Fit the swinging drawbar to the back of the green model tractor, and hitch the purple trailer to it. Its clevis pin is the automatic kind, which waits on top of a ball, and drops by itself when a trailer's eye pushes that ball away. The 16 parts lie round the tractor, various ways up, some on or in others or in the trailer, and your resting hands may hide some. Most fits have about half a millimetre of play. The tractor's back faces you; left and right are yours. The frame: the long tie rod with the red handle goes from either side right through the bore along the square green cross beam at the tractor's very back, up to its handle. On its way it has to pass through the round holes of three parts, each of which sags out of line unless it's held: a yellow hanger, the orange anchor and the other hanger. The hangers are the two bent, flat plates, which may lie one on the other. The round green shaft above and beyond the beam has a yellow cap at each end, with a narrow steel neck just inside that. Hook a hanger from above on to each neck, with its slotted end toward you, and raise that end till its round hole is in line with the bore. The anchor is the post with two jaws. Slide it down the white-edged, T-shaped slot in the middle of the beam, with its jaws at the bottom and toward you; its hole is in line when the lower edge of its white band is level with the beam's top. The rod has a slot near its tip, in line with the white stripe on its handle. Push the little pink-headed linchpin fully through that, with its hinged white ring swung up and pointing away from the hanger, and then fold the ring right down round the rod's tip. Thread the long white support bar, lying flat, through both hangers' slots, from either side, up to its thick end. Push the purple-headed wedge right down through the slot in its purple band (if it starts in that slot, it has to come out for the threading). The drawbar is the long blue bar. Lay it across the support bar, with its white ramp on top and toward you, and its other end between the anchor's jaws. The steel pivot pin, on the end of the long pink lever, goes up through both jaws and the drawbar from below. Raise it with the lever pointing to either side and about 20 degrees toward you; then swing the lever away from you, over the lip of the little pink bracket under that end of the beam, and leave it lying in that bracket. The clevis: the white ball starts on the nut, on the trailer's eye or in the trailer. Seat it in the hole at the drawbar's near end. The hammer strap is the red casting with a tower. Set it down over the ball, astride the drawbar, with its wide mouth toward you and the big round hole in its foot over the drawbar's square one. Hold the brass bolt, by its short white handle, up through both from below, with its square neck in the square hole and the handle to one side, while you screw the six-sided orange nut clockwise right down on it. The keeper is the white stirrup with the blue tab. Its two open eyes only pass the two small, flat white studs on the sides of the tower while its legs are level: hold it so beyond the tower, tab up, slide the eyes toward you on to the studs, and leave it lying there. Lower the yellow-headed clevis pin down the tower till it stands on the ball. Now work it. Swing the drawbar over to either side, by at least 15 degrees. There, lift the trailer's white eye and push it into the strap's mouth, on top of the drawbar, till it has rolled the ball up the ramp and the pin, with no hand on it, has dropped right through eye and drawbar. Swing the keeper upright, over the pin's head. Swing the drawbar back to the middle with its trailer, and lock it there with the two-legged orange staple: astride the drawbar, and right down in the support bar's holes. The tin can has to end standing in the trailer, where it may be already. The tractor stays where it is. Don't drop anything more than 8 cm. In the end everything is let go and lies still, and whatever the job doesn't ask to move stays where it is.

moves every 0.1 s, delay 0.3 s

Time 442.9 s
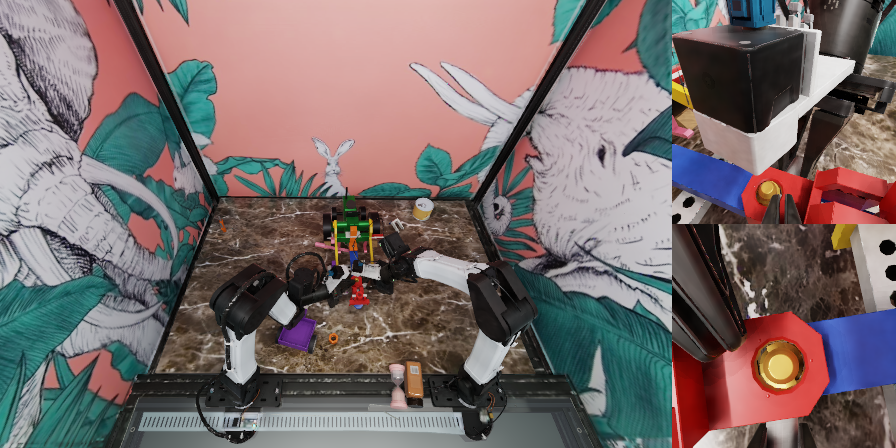C551 R531711351450586508514499599016 L520699349590520539539503408001

R500496502501493500490
R501500500500495500490
R501504499499497499490
R500505499
R500505499
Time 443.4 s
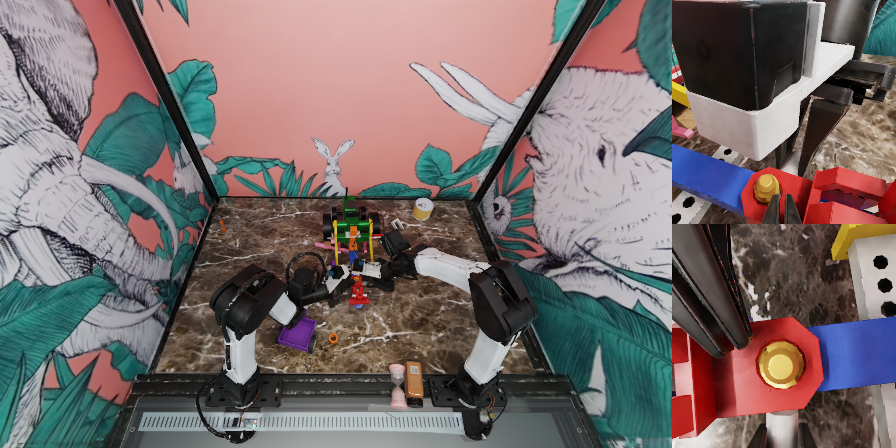C551 R531709351449586507510497599016 L520699349590520539539503408001

R500505500
R500505500
R500505500
R500505499
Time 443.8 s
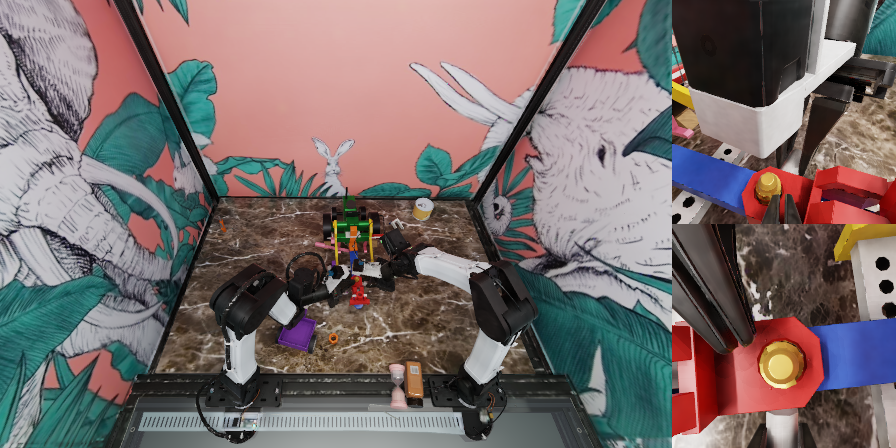C551 R531709351450586507508497600016 L520699349590520539539503408001

R500504499
R500503499
R500502499
hold
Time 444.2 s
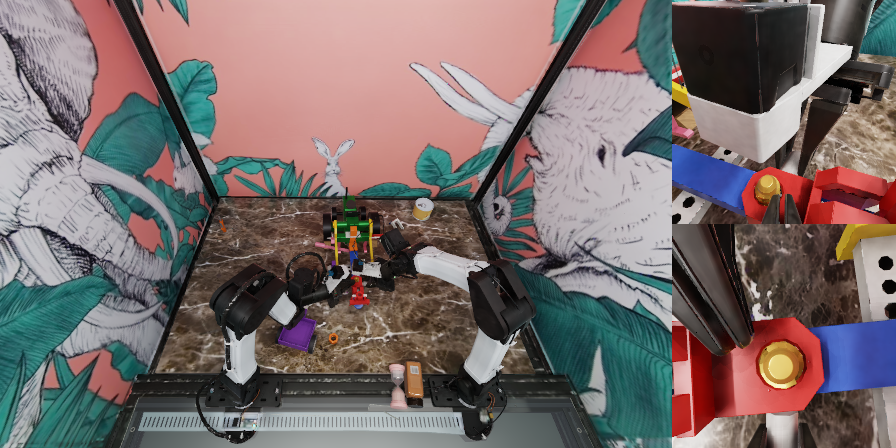C551 R531709351450586506508498600016 L520699349590520539539503408001

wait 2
R500499501500495500490
R500496503500489500490
R500496503500490500490
R501495501500493500490
R501496500501496500490
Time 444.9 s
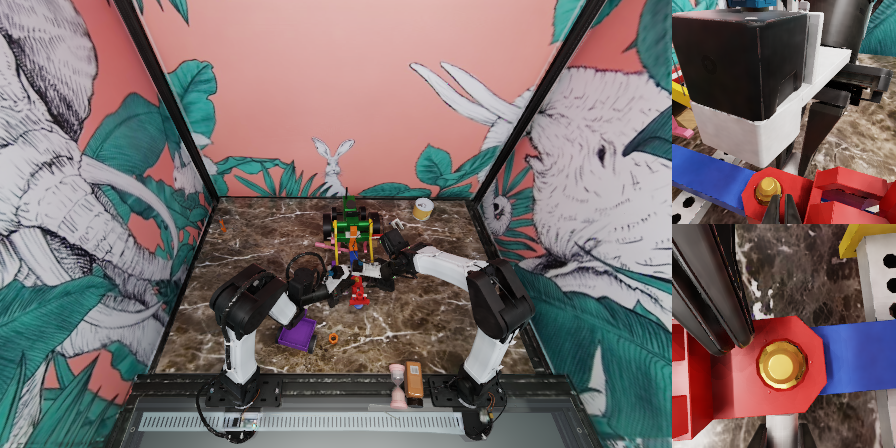C551 R531710352450586504506498600016 L520699349590520539539503408001

R501497499
R501497499
R501497499
R500497499
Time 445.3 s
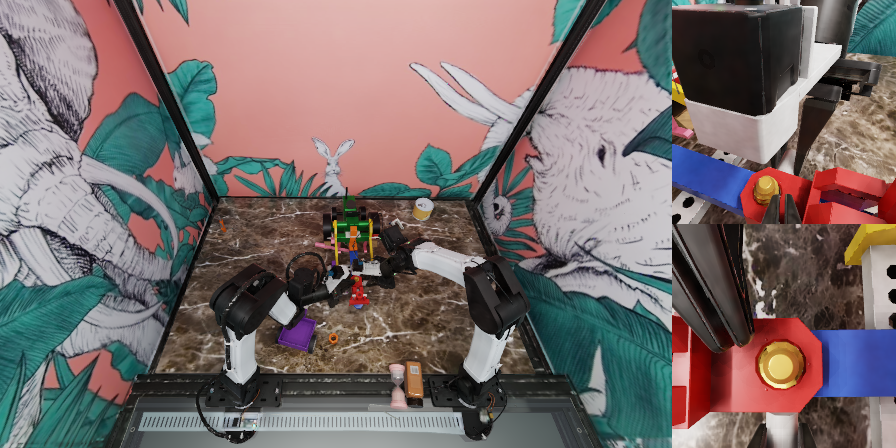C551 R531709352450586501499498600016 L520699349590520539539503408001

R500498499
hold
hold
R500497500
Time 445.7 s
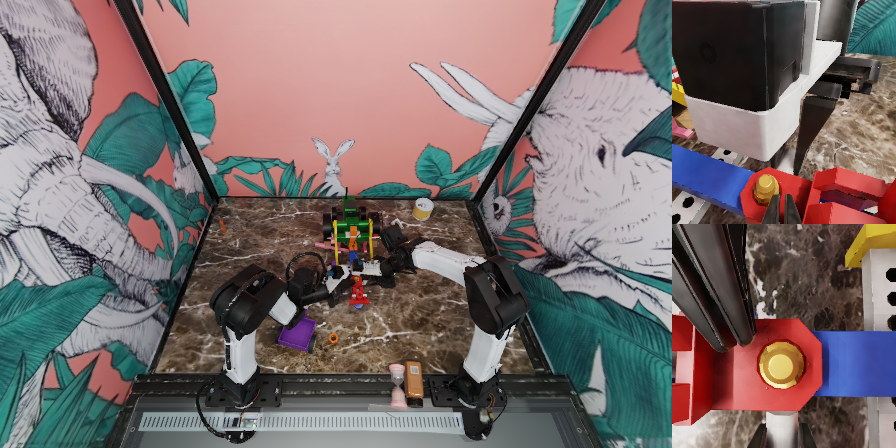C551 R531709352450586501498498600016 L520699349590520539539503408001

R500494500
R500495500
R500495500
R500496501
R500496501
R500496501
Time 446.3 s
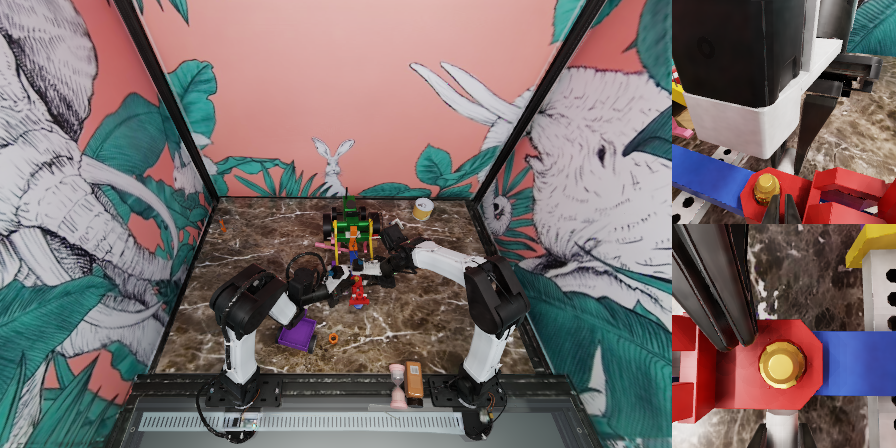C551 R531709352450586500498498600016 L520699349590520539539503408001

R500497500
R500497500
R500497500
R500497500
R500497500
R500497500
R500497500
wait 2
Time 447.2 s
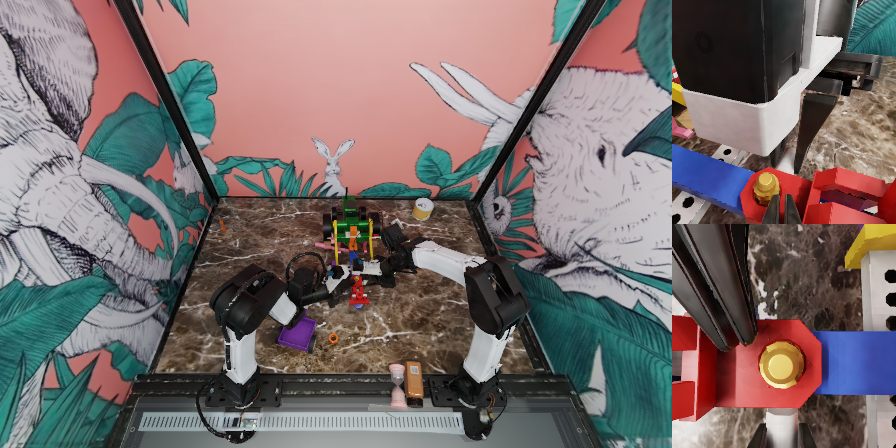C551 R531708352450586501498498600016 L520699349590520539539503408001

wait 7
R500500500
R500498500
R500498500
R500497500
R500498500
R500498500
R500497500
R500497500
R500498500
R500498500
hold
hold
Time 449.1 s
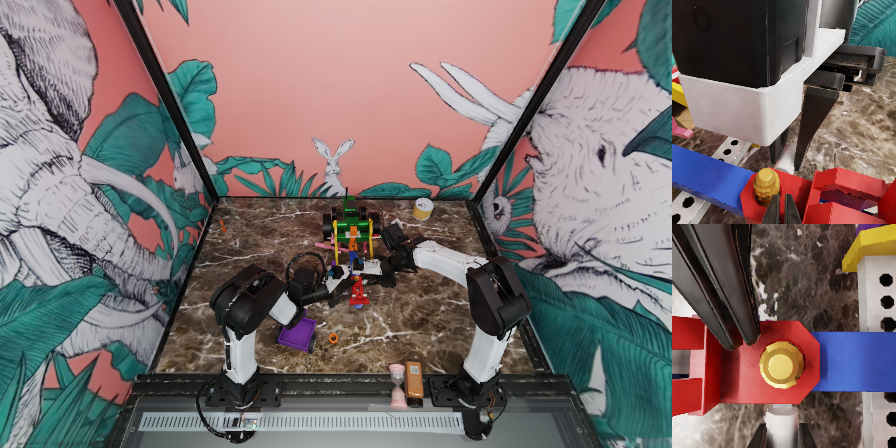C551 R531707352450586501498497600016 L520699349590520539539503408001

R500499500500500500509 L495497499
L490494498
R500499500500500504500 L484492495
R500499501500500506500 L480488493
R499500500500500508500 L481487494
